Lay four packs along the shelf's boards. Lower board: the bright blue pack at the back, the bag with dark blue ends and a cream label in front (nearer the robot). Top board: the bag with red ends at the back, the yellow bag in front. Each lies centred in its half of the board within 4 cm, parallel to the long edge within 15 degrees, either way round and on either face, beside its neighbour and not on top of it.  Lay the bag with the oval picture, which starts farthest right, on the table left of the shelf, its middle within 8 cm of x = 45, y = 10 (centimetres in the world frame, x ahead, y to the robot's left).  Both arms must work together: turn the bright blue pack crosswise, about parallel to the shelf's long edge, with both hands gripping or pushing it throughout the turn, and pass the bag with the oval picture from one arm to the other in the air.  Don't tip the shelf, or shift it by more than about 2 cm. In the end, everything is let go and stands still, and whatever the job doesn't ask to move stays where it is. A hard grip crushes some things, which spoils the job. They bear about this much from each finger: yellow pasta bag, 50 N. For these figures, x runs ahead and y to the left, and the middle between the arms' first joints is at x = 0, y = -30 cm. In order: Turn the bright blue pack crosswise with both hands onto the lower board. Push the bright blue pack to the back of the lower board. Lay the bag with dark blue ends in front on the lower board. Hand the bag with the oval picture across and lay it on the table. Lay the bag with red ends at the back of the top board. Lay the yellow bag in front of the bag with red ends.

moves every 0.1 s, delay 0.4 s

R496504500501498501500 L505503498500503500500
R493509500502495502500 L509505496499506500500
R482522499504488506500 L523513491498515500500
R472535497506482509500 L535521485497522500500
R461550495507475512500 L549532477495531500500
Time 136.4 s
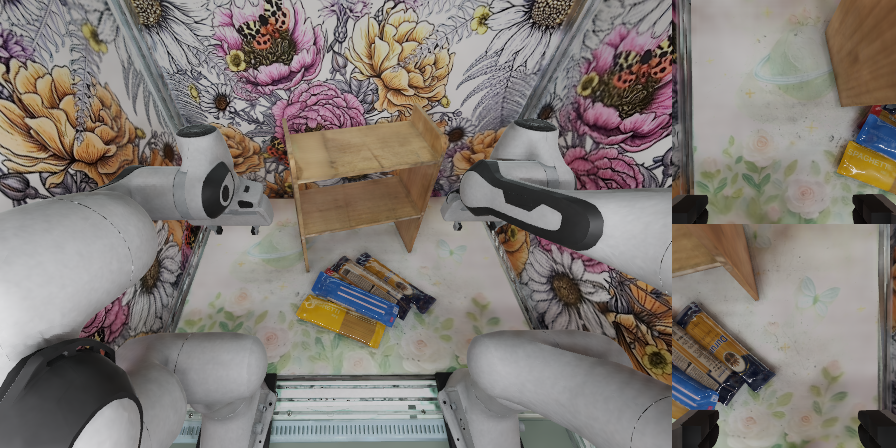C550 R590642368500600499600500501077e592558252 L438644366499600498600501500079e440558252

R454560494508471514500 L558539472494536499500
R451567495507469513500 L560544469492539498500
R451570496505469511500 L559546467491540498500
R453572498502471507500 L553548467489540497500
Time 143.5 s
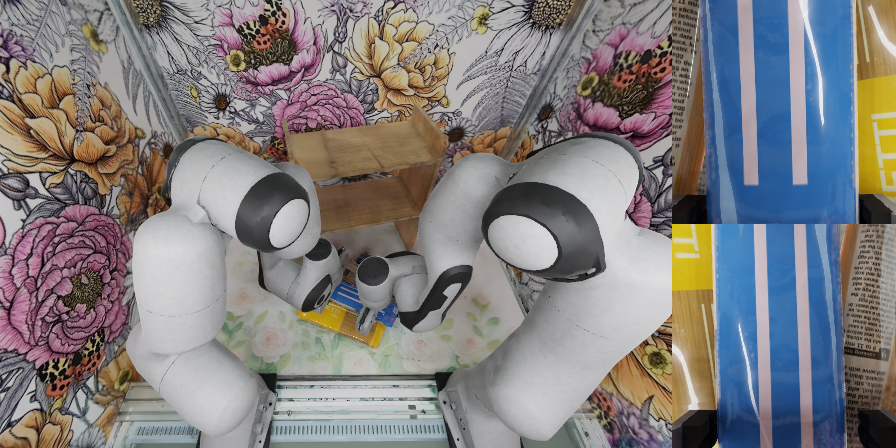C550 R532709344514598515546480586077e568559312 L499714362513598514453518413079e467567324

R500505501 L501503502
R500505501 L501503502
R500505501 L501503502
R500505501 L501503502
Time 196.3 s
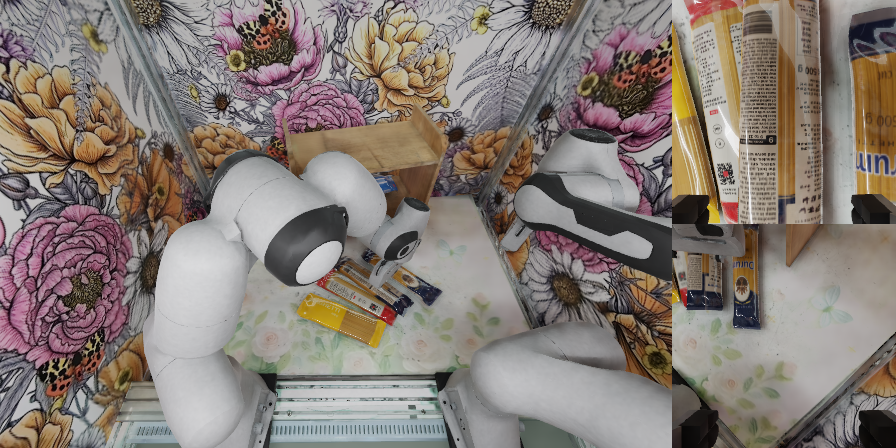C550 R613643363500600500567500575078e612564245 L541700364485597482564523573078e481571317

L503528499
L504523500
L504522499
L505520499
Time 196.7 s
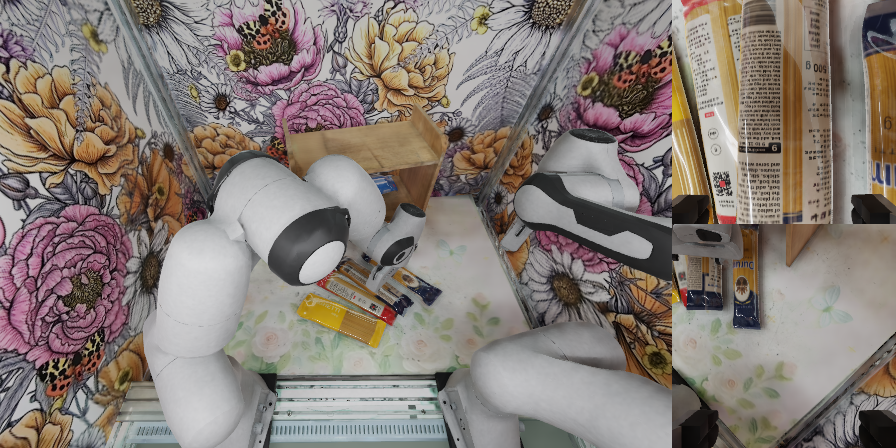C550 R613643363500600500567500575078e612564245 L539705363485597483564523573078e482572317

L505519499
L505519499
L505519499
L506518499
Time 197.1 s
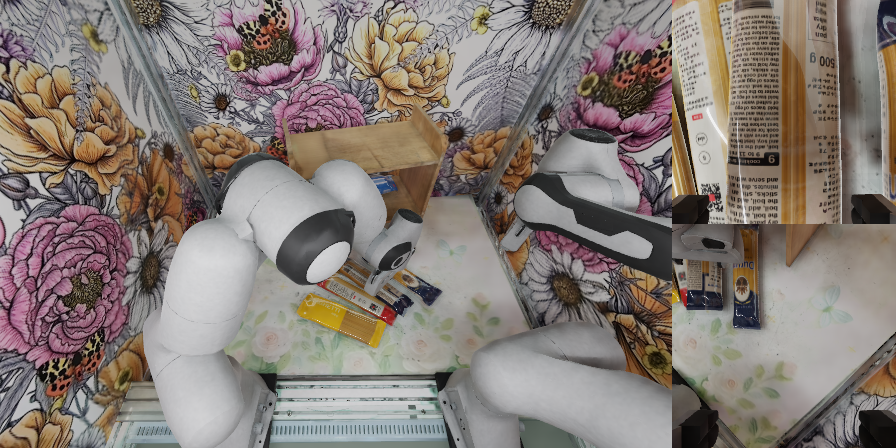C550 R613643363500600500567500575078e612564245 L538709363485597483564523573078e483573319

L505517498
L505518498
L505517498
L505515498
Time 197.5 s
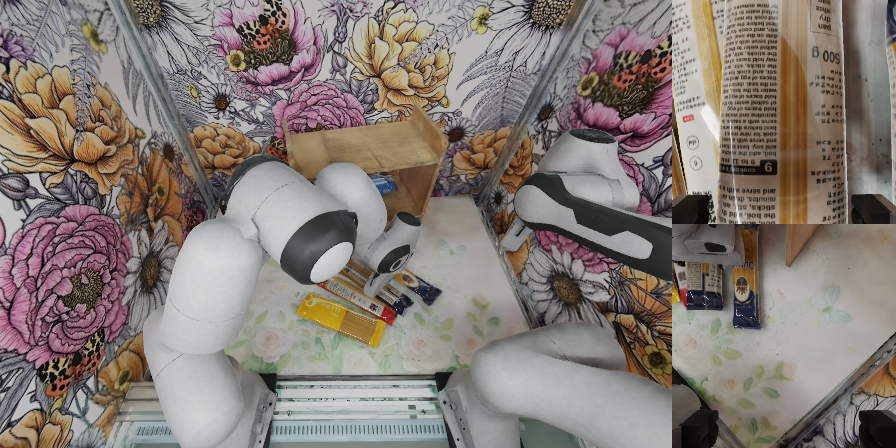C550 R613643363500600500567500575078e612564245 L538712362485597483564523573078e485575320

L506513498
L506511498
L506511498
L506511498
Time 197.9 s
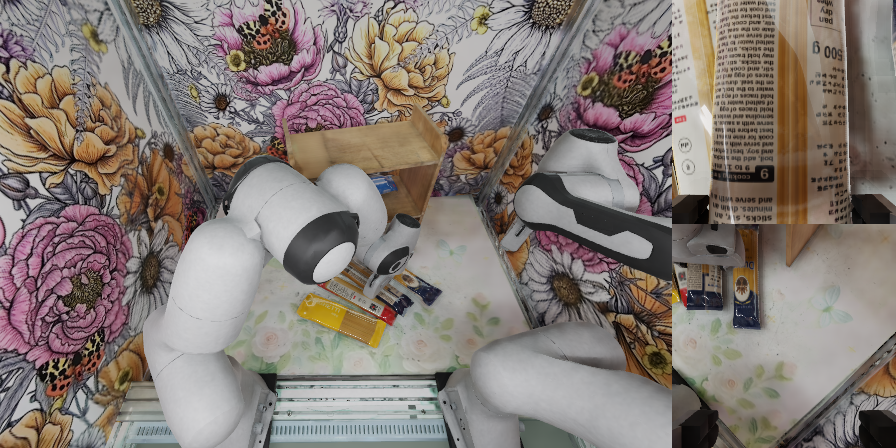C550 R613643363500600500567500575078e612564245 L538713362485597483564523574078e485576320

L506511498
L506511498
L506511498
L506510499
L506507500
L506504501
L506501502
L506499502
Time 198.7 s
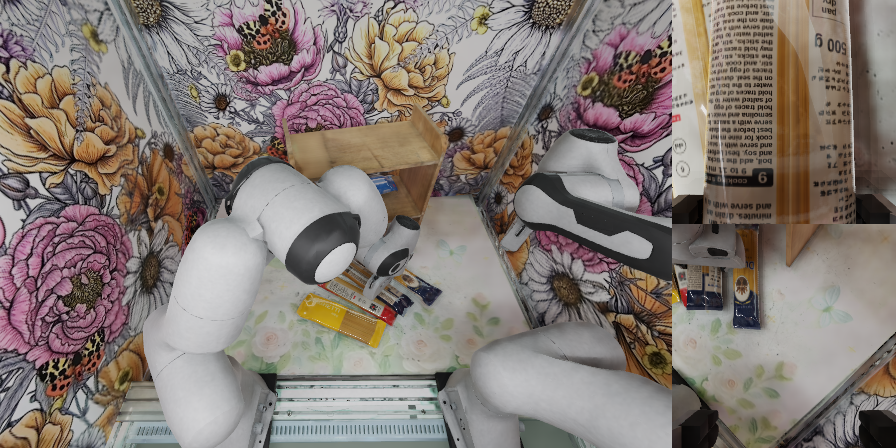C550 R613643363500600500567500575078e612564245 L538714362485597483564523573078e486576320

L506499502
L506499502
L506499502
L506499502
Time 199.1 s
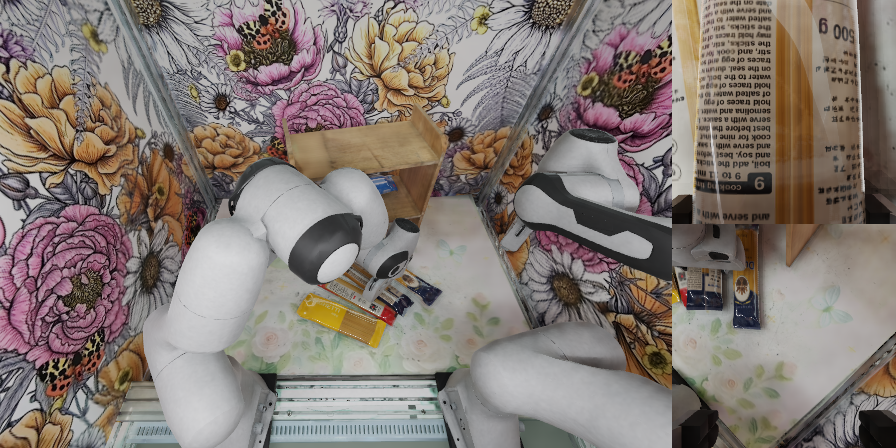C550 R613643363500600500567500575078e612564245 L538716361485597483564523573078e487577321

L506499502
L504500502
L503501501
hold
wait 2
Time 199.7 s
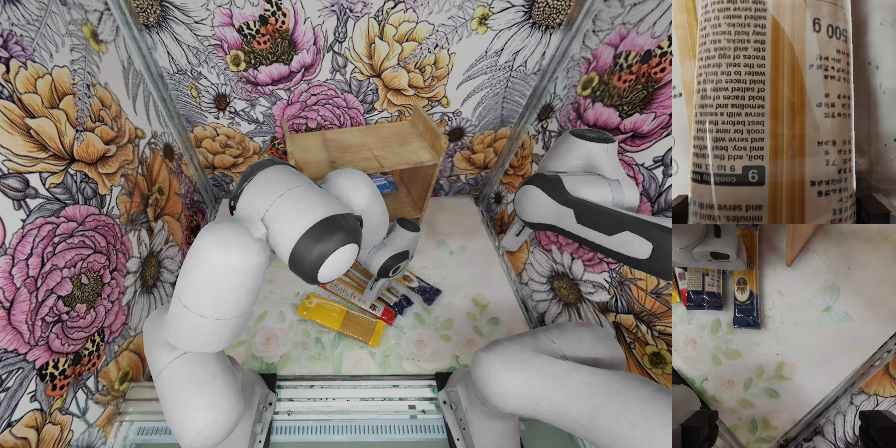C550 R613643363500600500567500575078e612564245 L539716362485598484564522574078e487577321

hold
hold
hold
hold
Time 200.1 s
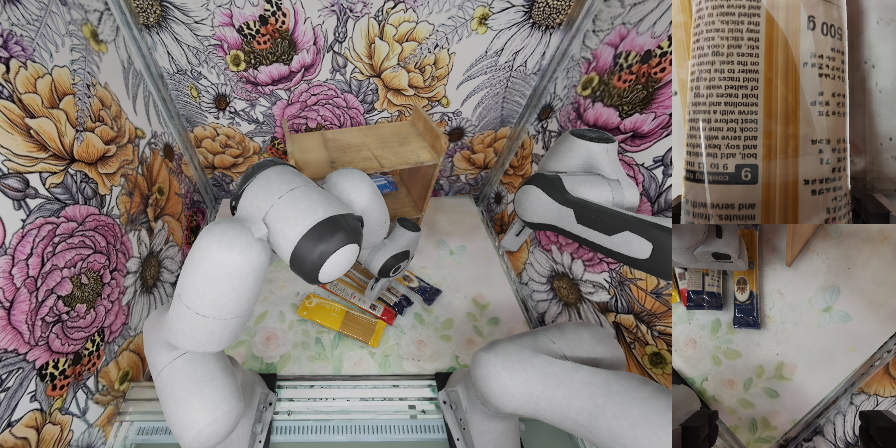C550 R613643363500600500567500575078e612564245 L539716362486598484563522574078e487578321

hold
L499499499499501500491
L499499499500501500491
L499499500500501500483
L499500499500501500483
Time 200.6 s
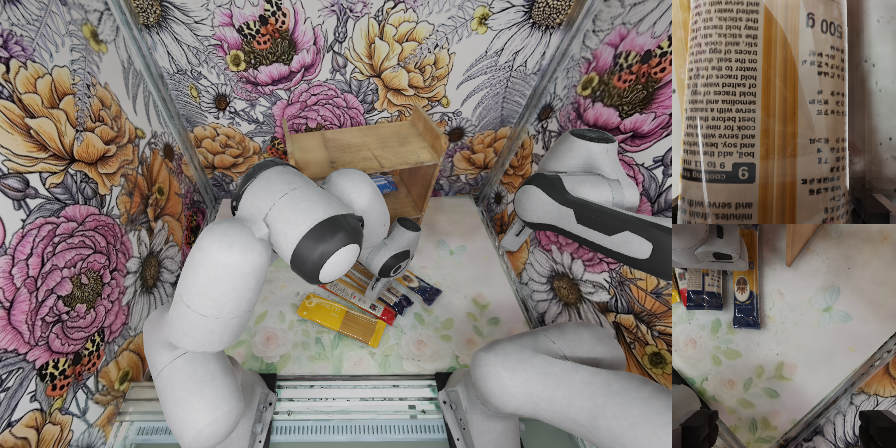C550 R613643363500600500567500575078e612564245 L539716362486598483563522575078e487578321

L499499499500501500483
L499500500500501500483
L499500500500501500491
L499499500500501500491
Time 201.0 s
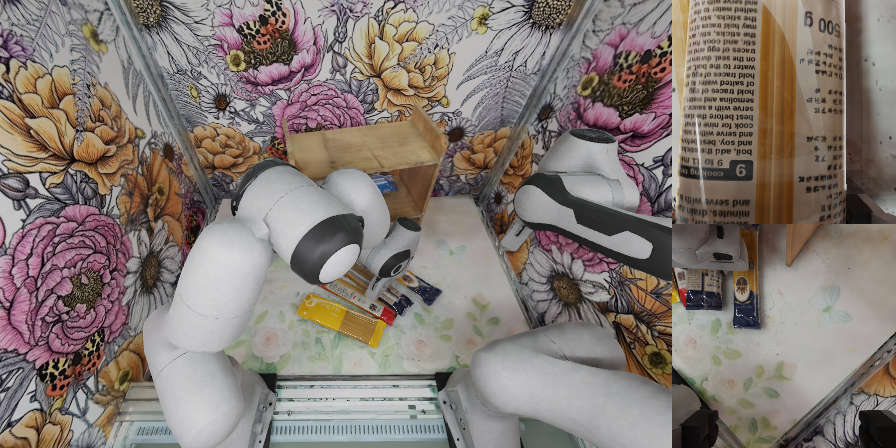C550 R613643363500600500567500575078e612564245 L540716362485597483563523575060e487578321

L499494500500501500491
L499488500
L499475500
L498462500501503500490
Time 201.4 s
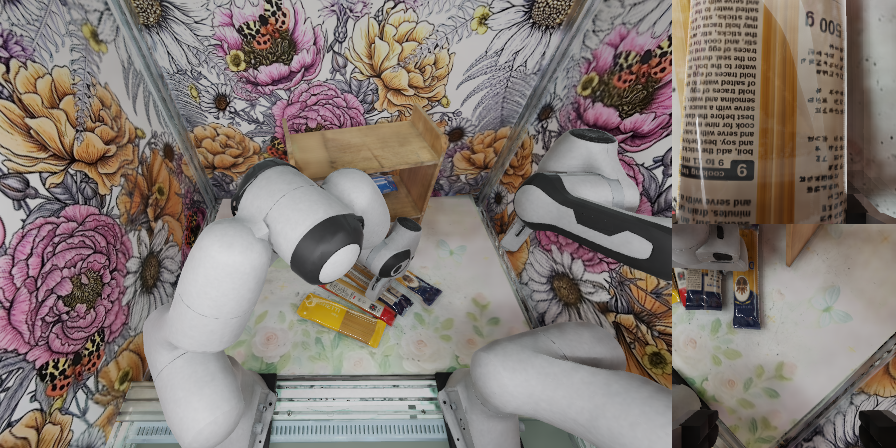C550 R613643363500600500567500575078e612564245 L540716362485597483563523575058e487578321

L498454499502508501490
L497449497503513503490
L495451494503520505490
L492455492504525507490
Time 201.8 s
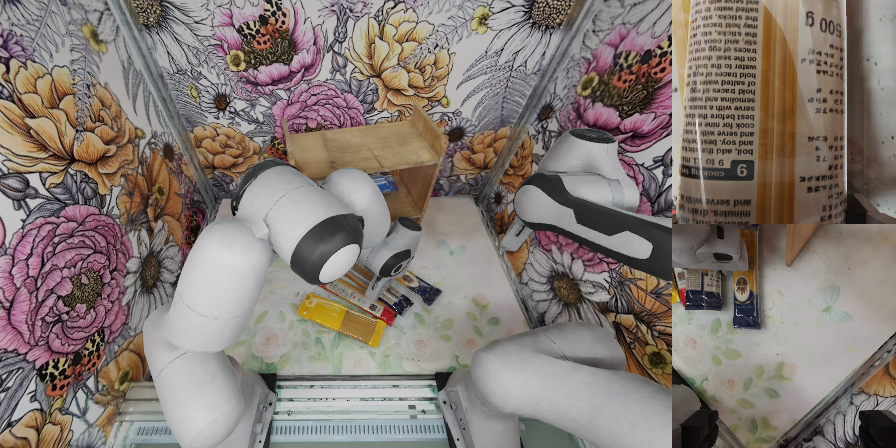C550 R613643363500600500567500575078e612564245 L540716362485597482563524574058e487577321

L490458485505528508490
L488459478506530508490
L486457470506530508490
L482454463506530508490
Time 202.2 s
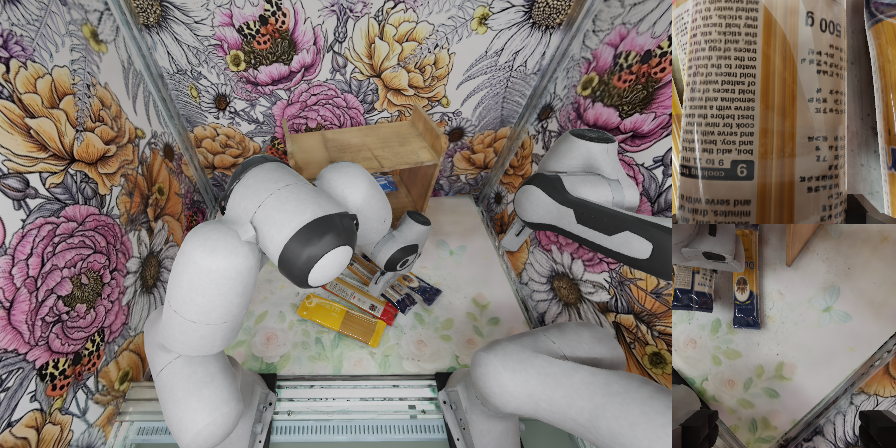C550 R613643363500600500567500575078e612564245 L541707360480597483569526568058e484573317

L478451463506530509490
L475450466506530508490
L474451475506530508490
L473454483506530507490
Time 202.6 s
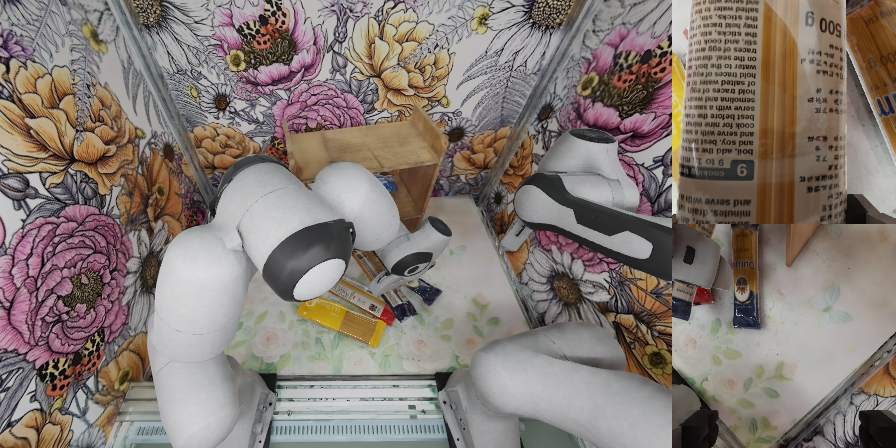C550 R613643363500600500567500575078e612564245 L542699353469595493582530548058e483569311

L472457493505530507490
L472460500505530507490
L473462506505530507490
L474464510505530507490
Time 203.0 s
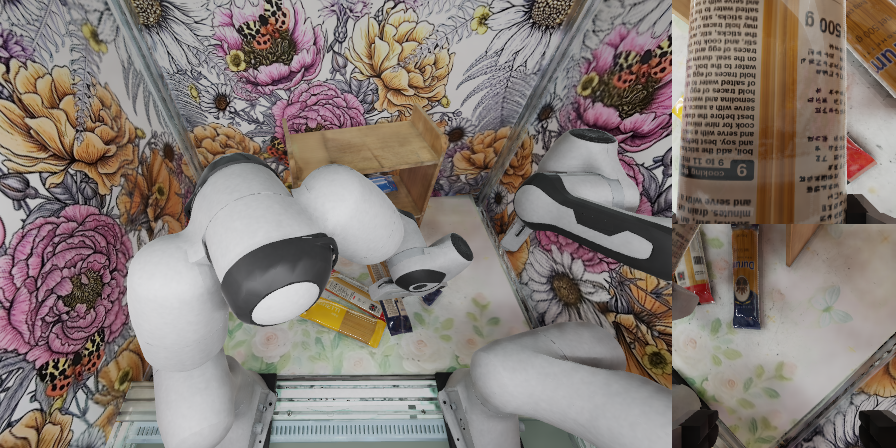C550 R613643363500600500567500575078e612564245 L539690343460592505589537526058e478563303

L475465514504531507490
L475466516504531507490
L475467519504531507490
L475467522505531507490
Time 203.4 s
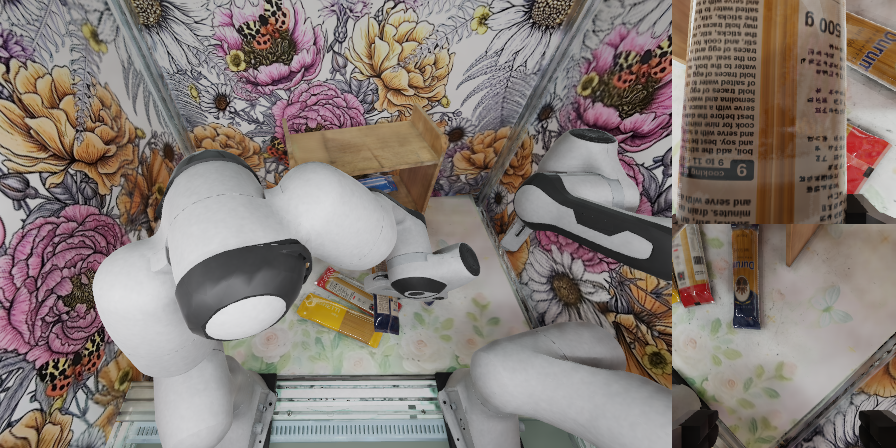C550 R613643363500600500567500575078e612564245 L536683342457589517590543506058e472560299

L474468526504531507490
L474469529504530506490
L475470531503531506490
L477472532503531505490
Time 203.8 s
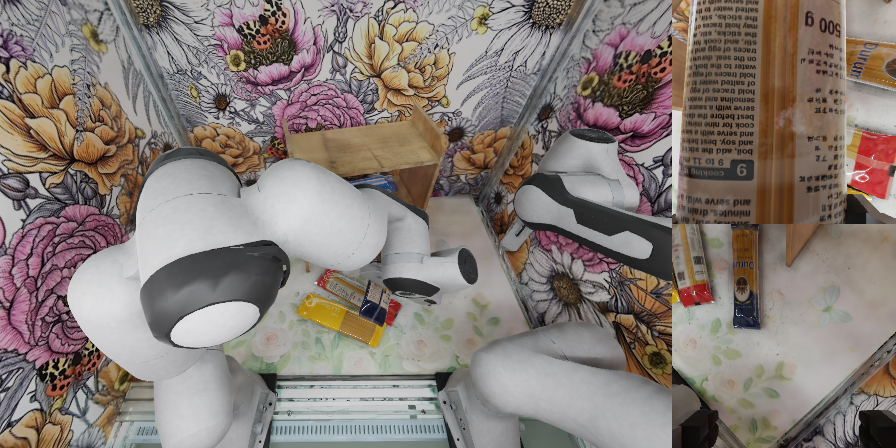C550 R613643363500600500567500575078e612564245 L532676346457584532584550479058e467557296

L477473532503531505490
L478474532503531504490
L478474532503531504490
L478474532502532504490
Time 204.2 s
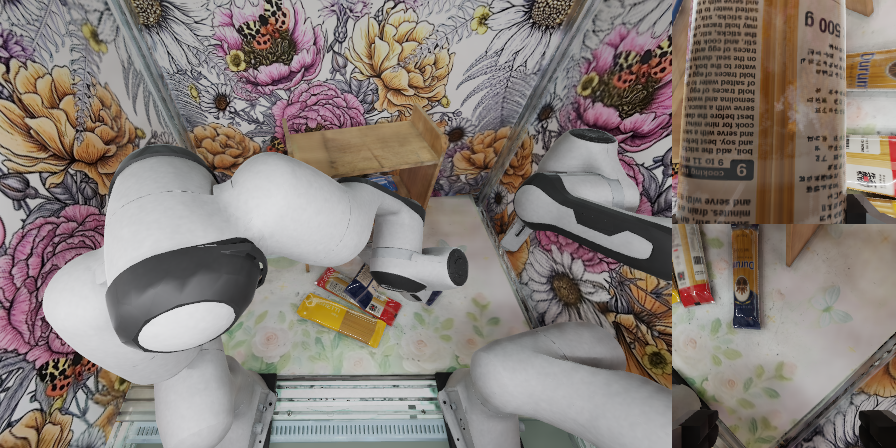C550 R613643363500600500567500575078e612564245 L528671353460580544572557461058e462555295

L478474531502532505490
L479474530502532505490
L480476528502528504490
L482478524502524503490
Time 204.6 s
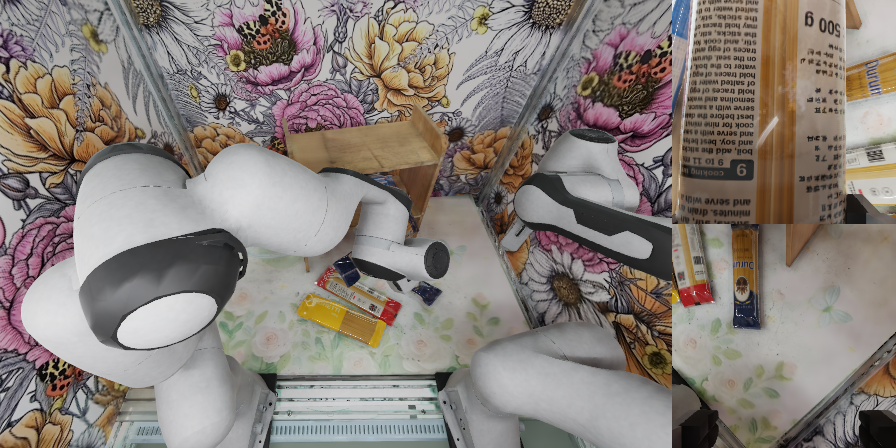C550 R613643363500600500567500575078e612564245 L524667365469577556553563443058e456554295

L484481517502518502490
L487484513502513501490
L489486510502510500490
L491487509502509499490
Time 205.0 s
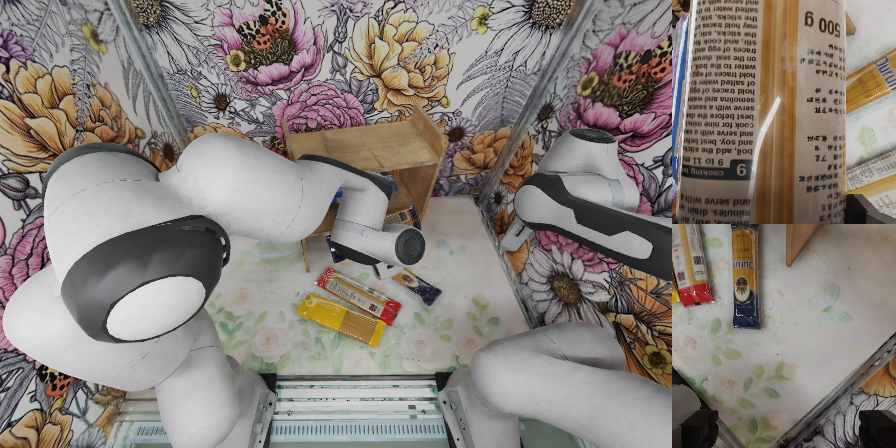C550 R613643363500600500567500575078e612564245 L520663376480575563533565432058e451553295

L492487509502508499490
L493488509502507499490
L494488507502506499490
L495488508502506499490
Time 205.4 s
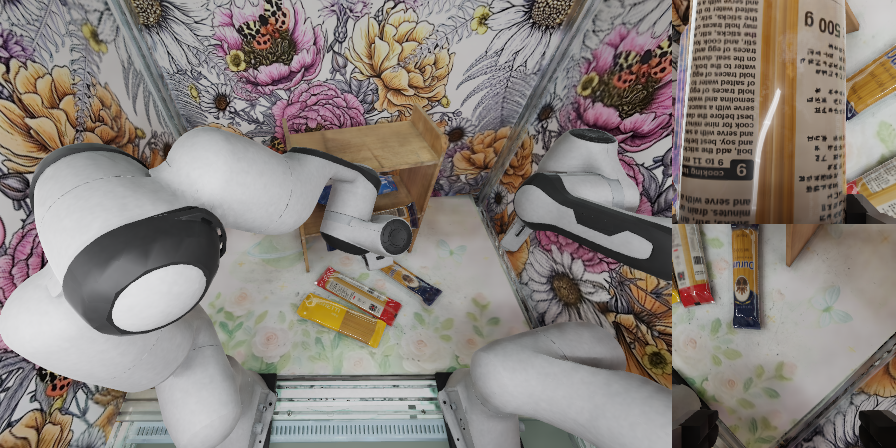C550 R613643363500600500567500575078e612564245 L518661381484575564526566429058e450553295

L496488509502506499490
L497488510502506499490
L498489509502506499490
L498489507502506499490
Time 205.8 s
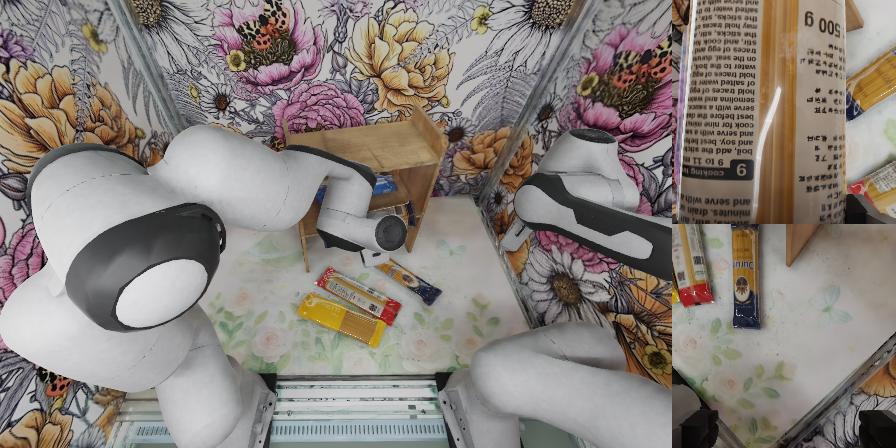C550 R613643363500600500567500575078e612564245 L516661383484575564525566429058e450553296

L499490505502506499490
L499491504502506499490
L500491504502506499490
L500491504502506499490
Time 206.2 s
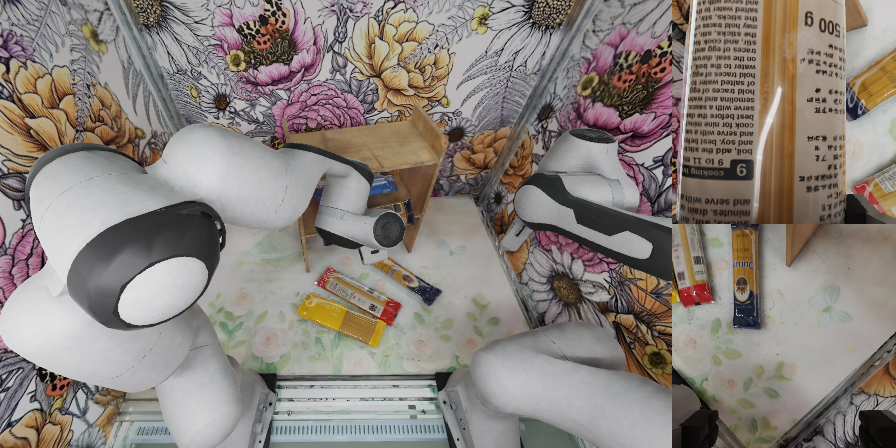C550 R613643363500600500567500575078e612564245 L515661385484575564525566429058e449553296

L499491504502506499490
L499491504502506499490
L499491504502506499490
L499491503502506499490
L499491503502505499490
L498492503501504499490
L498492502501504499490
L499492501501504499490
L499492501501504499490
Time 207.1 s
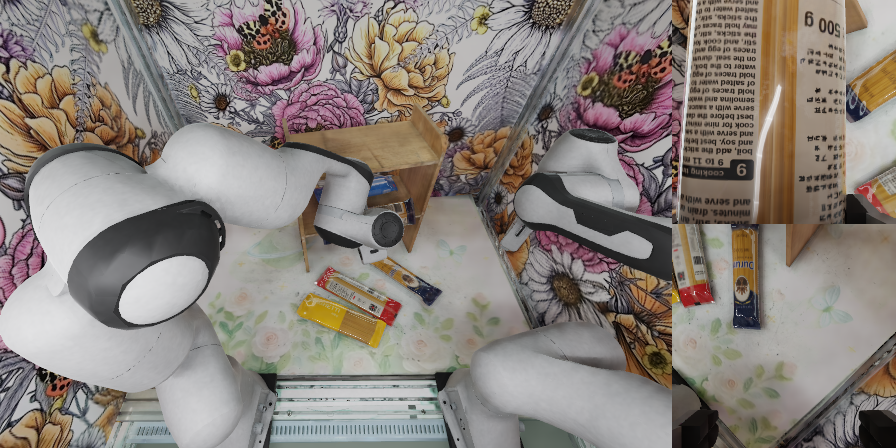C550 R613643363500600500567500575078e612564245 L516660385486575565524566429058e449553296

L499492501501503499490
L499492501501503499490
L499492501501503499490
L499492501501503499490
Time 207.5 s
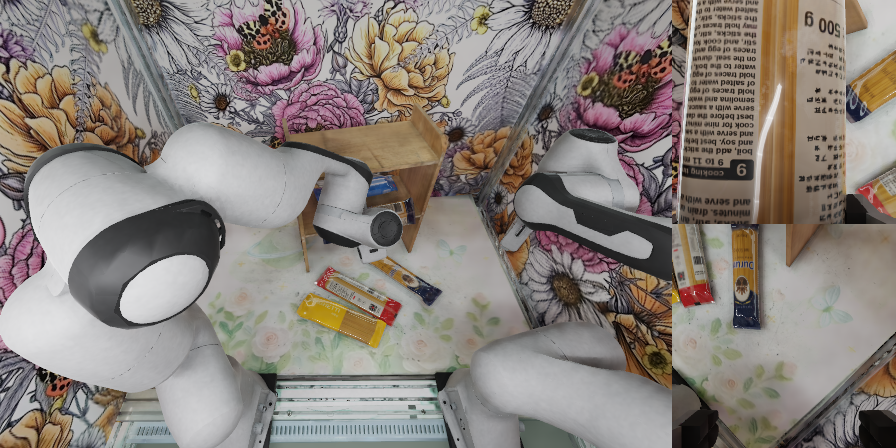C550 R613643363500600500567500575078e612564245 L516660386486575565523566429058e449553296

L499492501501503499490
L498492501501503500490
L497493500
L497494499
L498496498
L498497497
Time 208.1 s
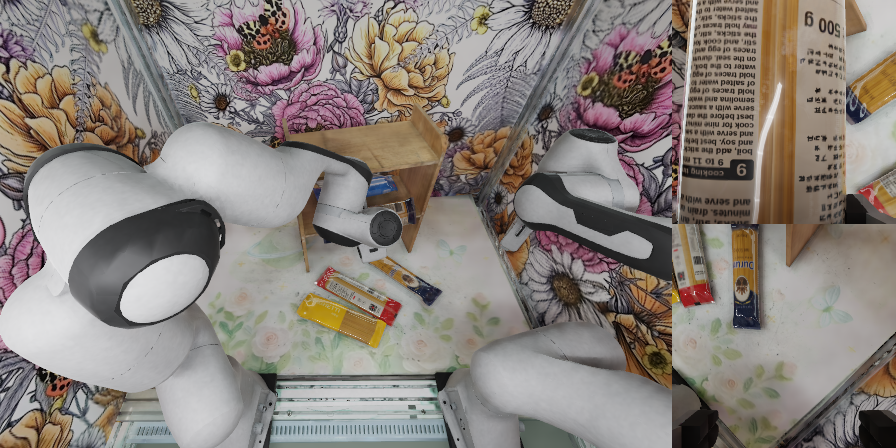C550 R613643363500600500567500575078e612564245 L516660386487575565523566429058e449553296

L498497497
L498497497
L498497497
L498497497
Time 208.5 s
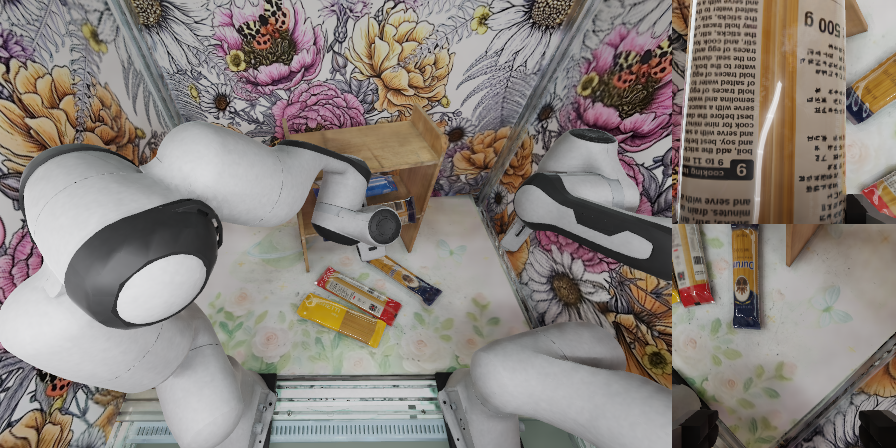C550 R613643363500600500567500575078e612564245 L516659387488574566522567429058e448552296

L498497497
L498497497
L498498497
L498500497
L498501497
L498502497
L498502498
L499502498
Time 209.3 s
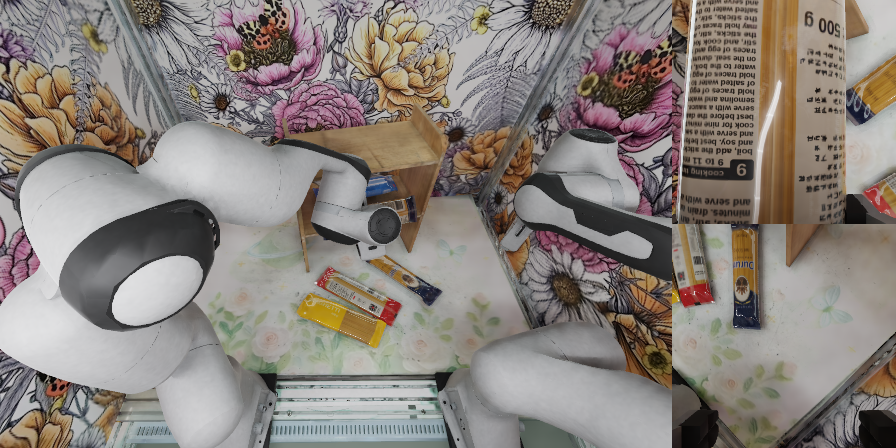C550 R613643363500600500567500575078e612564245 L516658387488574566521567429058e448552296

L499502498
L499501498
L499501499
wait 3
L499500503
L498500507
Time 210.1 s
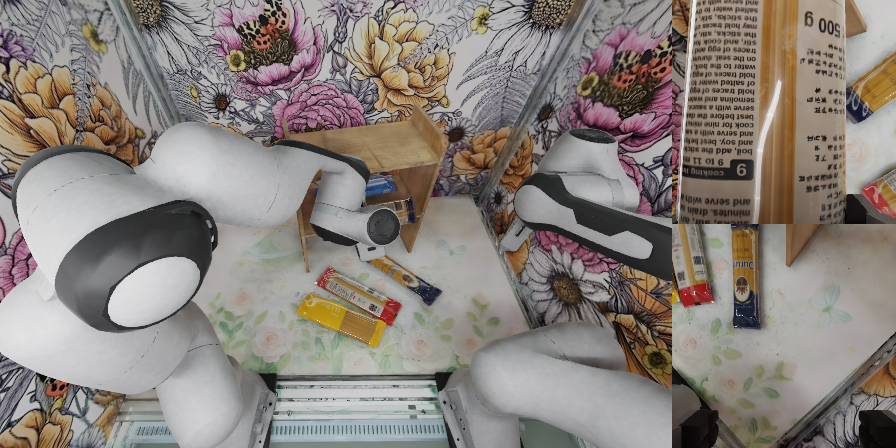C550 R613643363500600500567500575078e612564245 L515658386488574566521567429058e447552295

L496501514
L496501519
L497501517
L500501519
L502502519
L504502519
L505504519
L505506519
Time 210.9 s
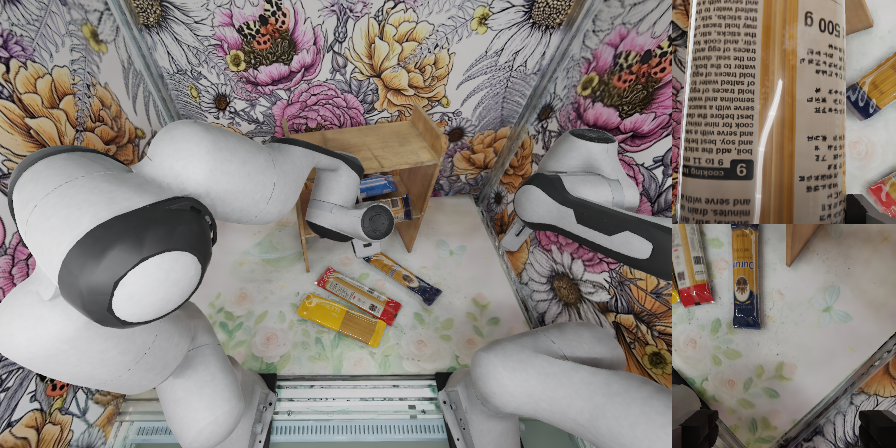C550 R613643363500600500567500575078e612564245 L513658389489575566522566428058e447552296

L506508519
L506509519
L507510520
L507509518
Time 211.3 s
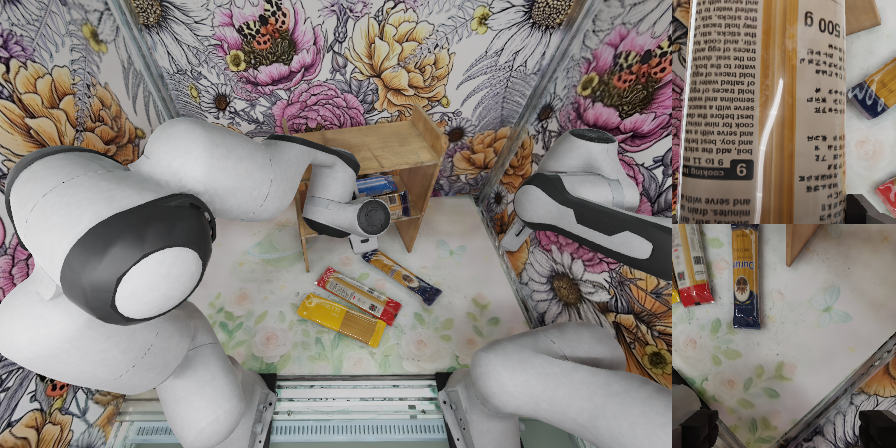C550 R613643363500600500567500575078e612564245 L511657391489574566522567429058e447552296

L508509516
L508508513
L508508512
L508508512
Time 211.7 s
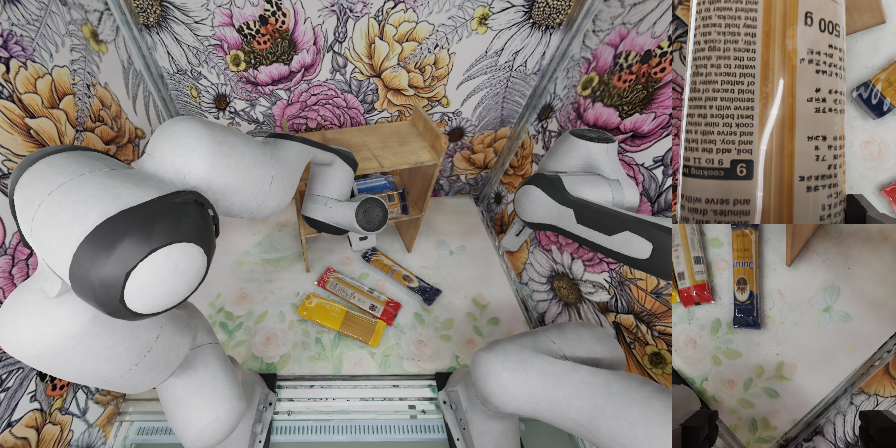C550 R613643363500600500567500575078e612564245 L511657393489574566522567429058e447552297

L508507512
L508507512
L508507512
L508508512
L508508511
L507508510
L506507509
L505506508
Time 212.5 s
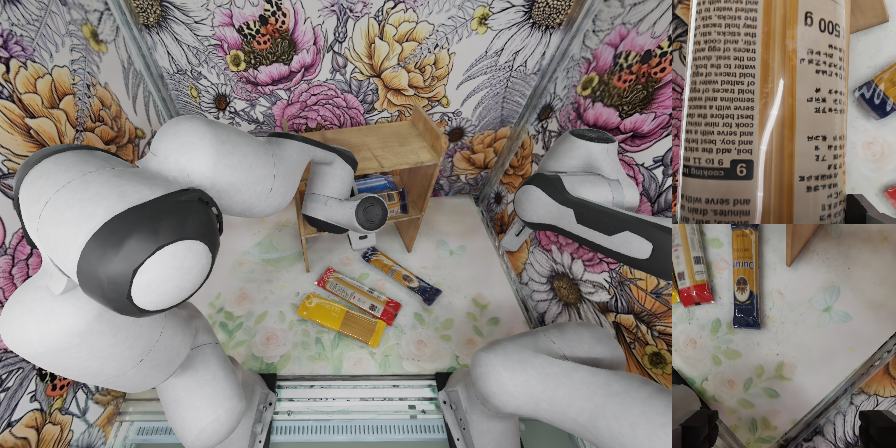C550 R613643363500600500567500575078e612564245 L511657394489574566522567429058e448553297

L505506507
L504506507
L504506507
L504506506
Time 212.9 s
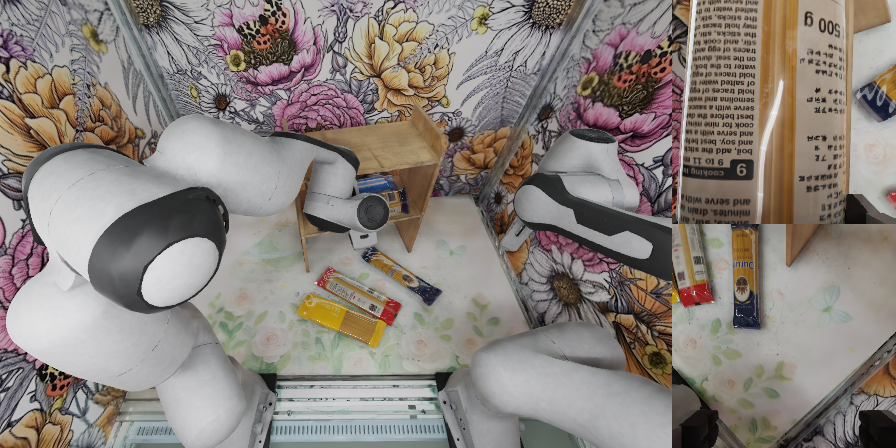C550 R613643363500600500567500575078e612564245 L512658395489574566522567429058e449553298

L504506506
L504506506
L504506506
L504506506
L504506506
L504504505
L503503504
L501501502
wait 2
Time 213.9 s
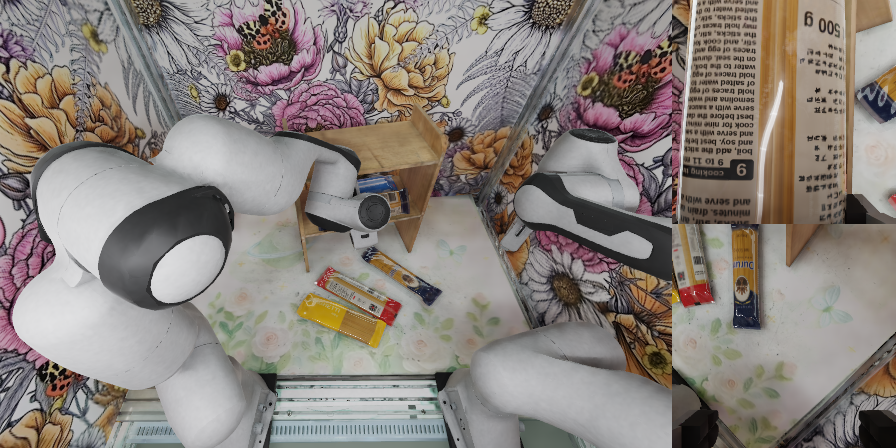C550 R613643363500600500567500575078e612564245 L512659396488574566521567429058e450553299

hold
L500499500501500499521
L500499500501500499521
L500499500501499499517
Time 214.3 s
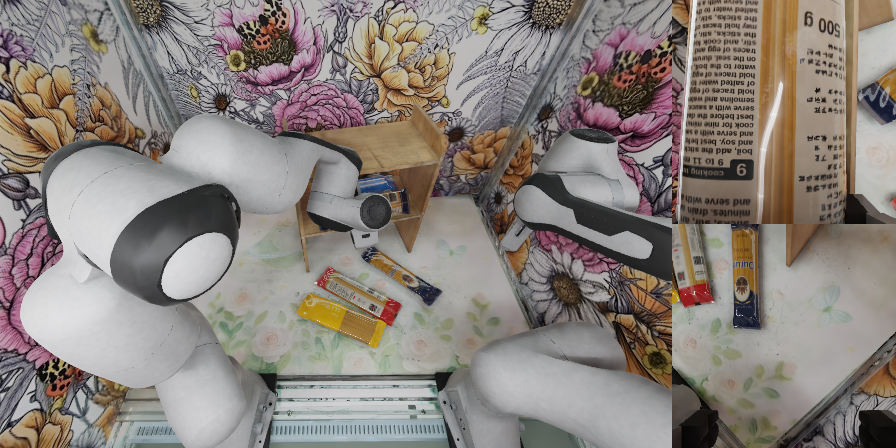C550 R613643363500600500567500575078e612564245 L513660397488574566521567428058e451554300

L498501498
L497504496
L496506494
L496507494
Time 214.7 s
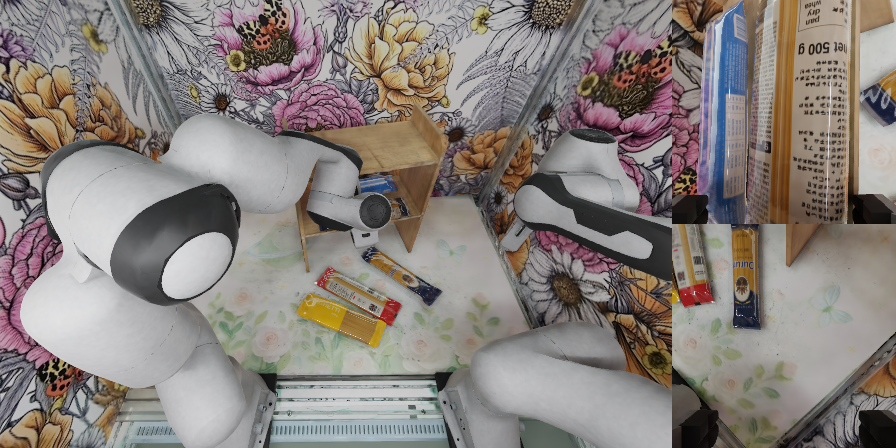C550 R613643363500600500567500575078e612564245 L513659398489574567520567429079e451554300

L496507494
R496504501500500499500 L497507489
R493508501 L498507484
R483520503500502496500 L501507472
R474532505499503495500 L504507460
R463546508499505492500 L504506452
R456557510498505490500 L501505449
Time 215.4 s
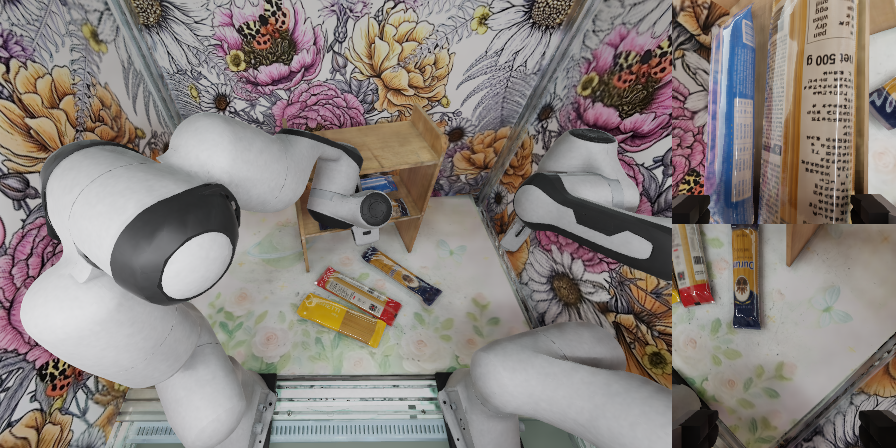C550 R613643363500600500567500575078e612564245 L514658399489573567521568429077e451554300

R453563513496505490500 L496503455499497501500
R453567515495505490500 L492502462499497501500
R455568518494505492500 L484502468498494500500
R456568520494504493500 L478503471498491499500
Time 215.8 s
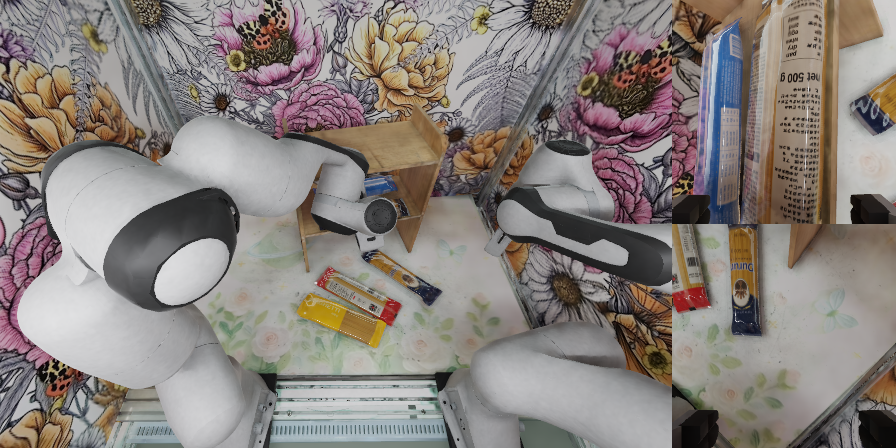C550 R606651363503600502568496573078e610562249 L517659393491574567521567429077e451553299

R457570521494502498500 L463503465496485496500
R457570522494501501500 L451503458494479493500
R458564520496499505500 L440501449492472489500
R460559516499496507500 L433498444491467487500
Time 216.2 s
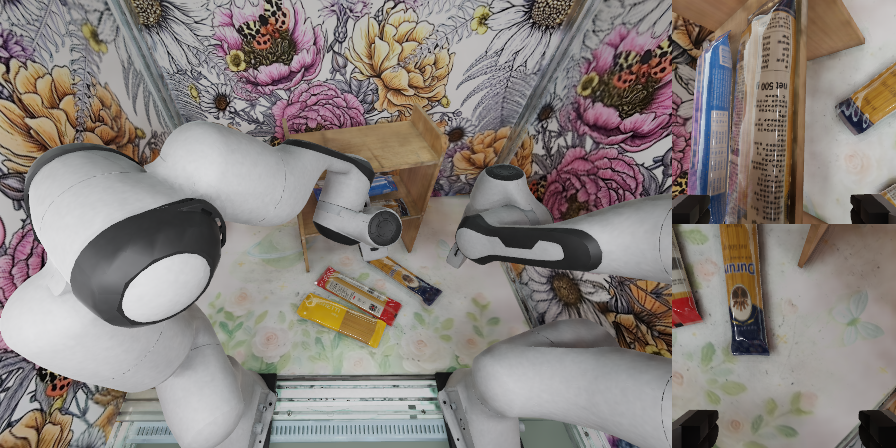C550 R591668366510600500571493570078e605555267 L518658387492573567521567429077e448553296

R464547509502493507500 L437496443490463485500
R469536502505491506500 L443496444490461485500
R476523499505493504500 L456496447489459485500
R482515498505494503500 L465498450489458486500
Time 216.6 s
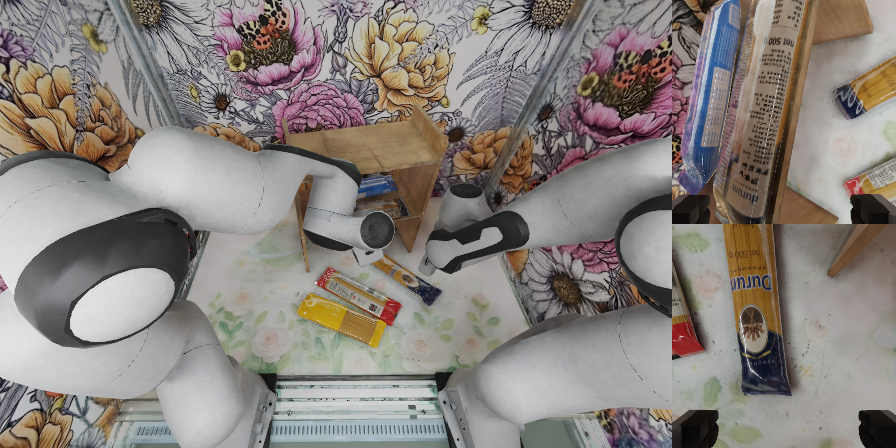C550 R578687369505600496572499569078e595552292 L509658380486577562539562432077e442552291

R489508498503496501500 L476499453489458486500
R494505499502497500500 L485500455489458487500
R497504500 L493501456489458487500
R498503500 L498500458489458488500
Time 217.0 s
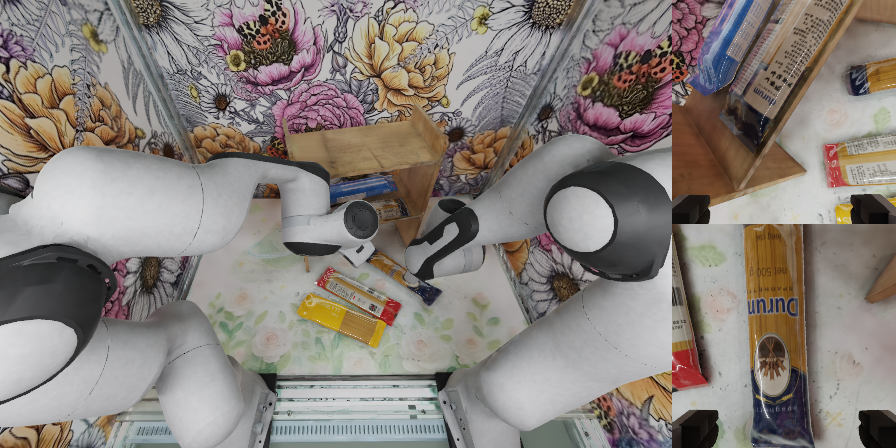C550 R569697370498600500568501573078e586554306 L496655370478585548571548449077e429552281

R498504500 L502498462489458488500
R498504500 L505496465489458488500
R498504500 L508496467488459488500
R498504500 L510496467488459488500
